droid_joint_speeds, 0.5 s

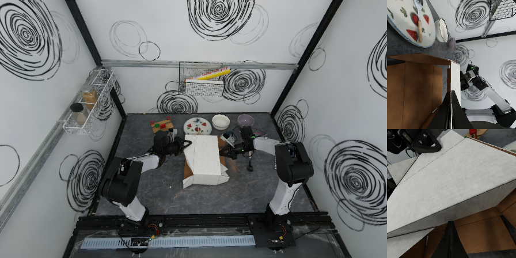R joints 9 108 63 -27 -62 -38, 334 -93 100, -1 89 -46, 85 -23 -47, 0. L joints -16 94 42 29 43 -65, 369 79 155, 46 -84 -28, 0 -31 95, 3. Camera -138 82 884, 64 -3 -77, -2 -100 2

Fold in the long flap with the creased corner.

[0.00, -0.01, -0.02, 0.03, 0.00, 0.02, 1.00, 0.00, 0.00, 0.00, 0.01, 0.01, -0.01, 1.00]
